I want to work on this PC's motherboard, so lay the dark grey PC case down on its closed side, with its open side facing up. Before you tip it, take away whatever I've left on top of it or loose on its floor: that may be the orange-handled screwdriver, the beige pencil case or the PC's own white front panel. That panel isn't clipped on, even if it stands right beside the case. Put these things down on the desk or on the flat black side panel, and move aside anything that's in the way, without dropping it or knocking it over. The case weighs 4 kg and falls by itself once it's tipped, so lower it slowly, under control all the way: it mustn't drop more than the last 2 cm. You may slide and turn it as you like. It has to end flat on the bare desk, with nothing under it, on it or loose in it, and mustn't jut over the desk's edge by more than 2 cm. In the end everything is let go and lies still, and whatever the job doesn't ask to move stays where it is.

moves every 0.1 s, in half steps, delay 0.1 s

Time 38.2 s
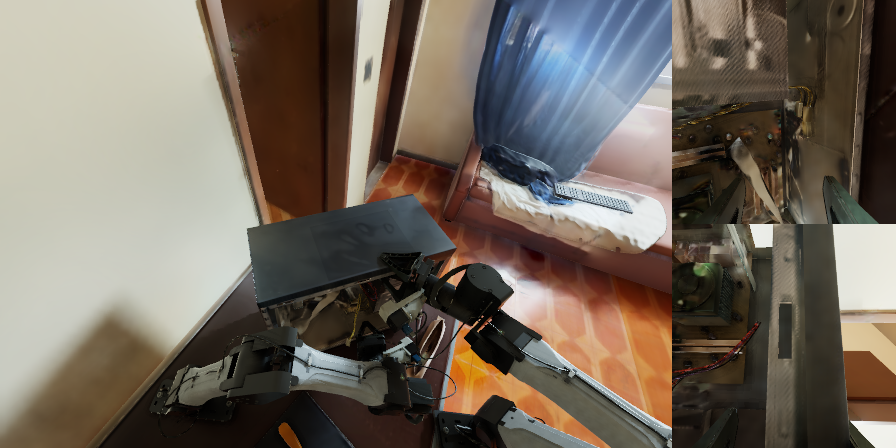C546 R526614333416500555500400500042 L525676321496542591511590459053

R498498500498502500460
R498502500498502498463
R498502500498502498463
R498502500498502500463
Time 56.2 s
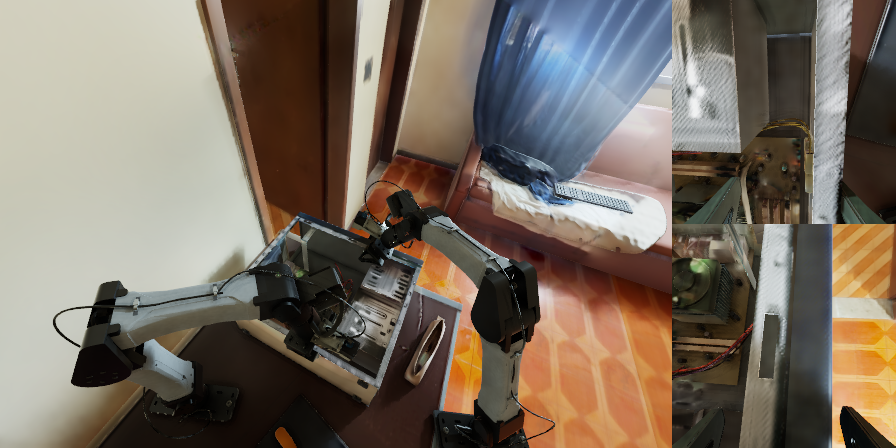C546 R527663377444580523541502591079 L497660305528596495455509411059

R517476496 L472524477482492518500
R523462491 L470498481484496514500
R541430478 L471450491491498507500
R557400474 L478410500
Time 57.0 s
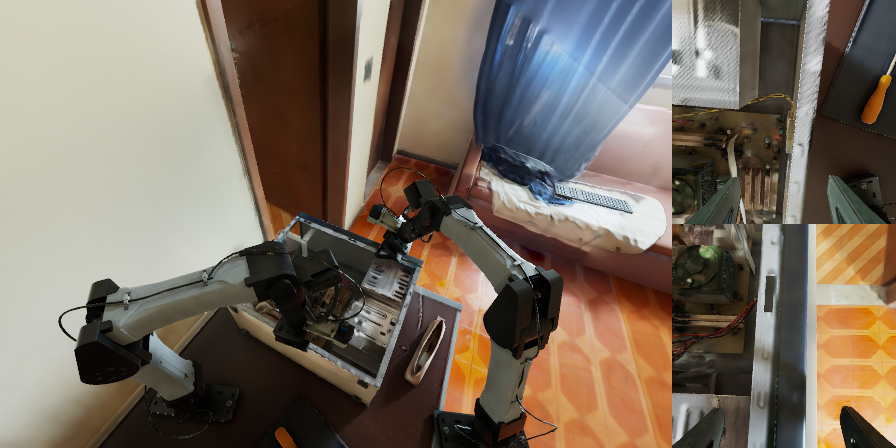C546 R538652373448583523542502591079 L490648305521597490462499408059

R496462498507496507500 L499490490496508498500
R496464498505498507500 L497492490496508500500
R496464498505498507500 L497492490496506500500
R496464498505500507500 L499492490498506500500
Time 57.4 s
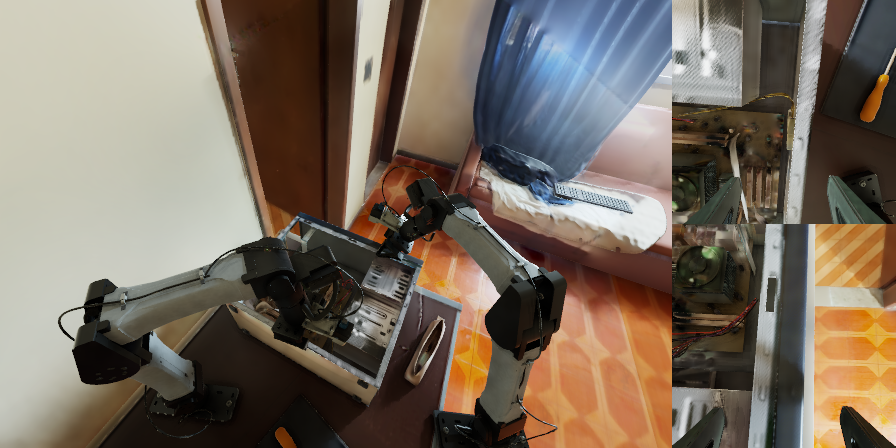C546 R538651373448582523541501591079 L490647305521597490461499408059

R498470498505500507500 L501494492
R498476498 L501496492
R500486500 L501498494
R500496500 L500498496
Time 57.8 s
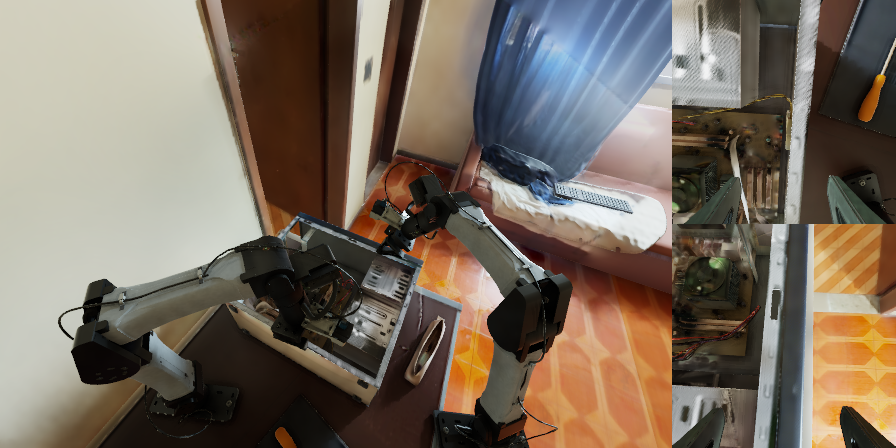C546 R537647373445580525541500591079 L490647305522597489459499409059

hold
hold
hold
hold
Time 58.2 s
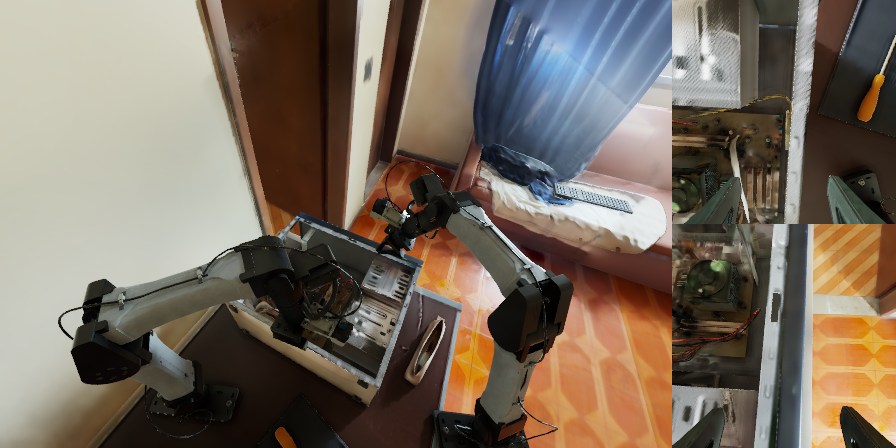C546 R537647373445580525541500591079 L490646305522597489459499409059

hold
hold
hold
hold
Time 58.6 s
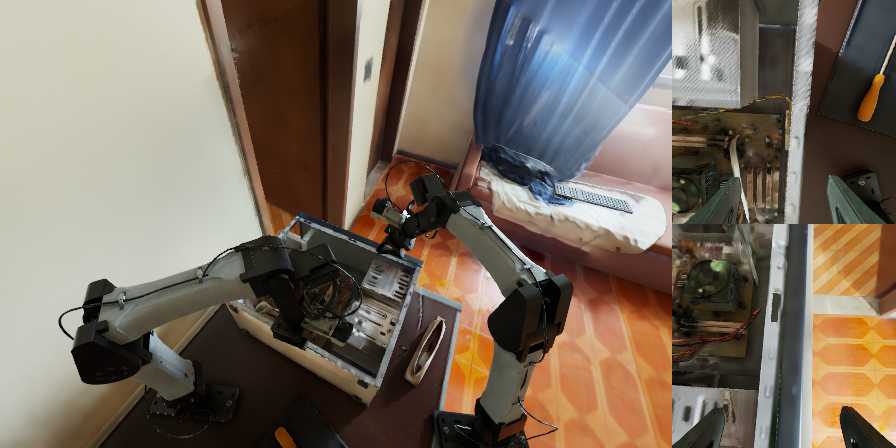C546 R537647373445580525541500591079 L490646305522597489459499409059

hold
hold
hold
hold
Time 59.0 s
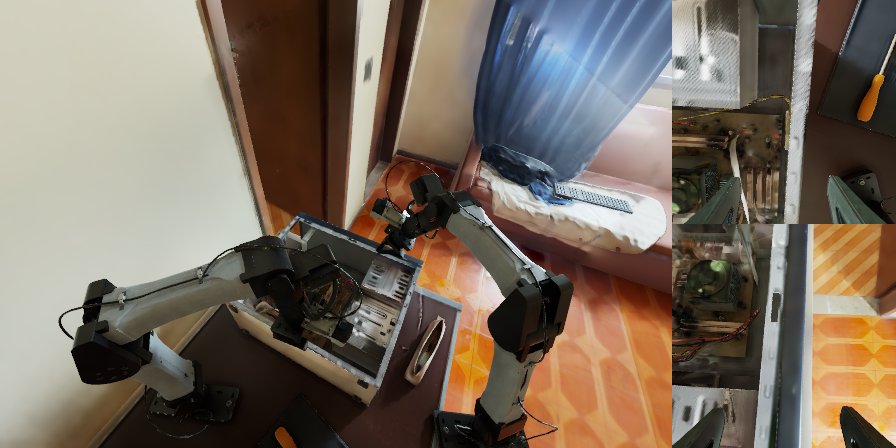C546 R537647373445580525541500591079 L490646305522597489459499409059

done
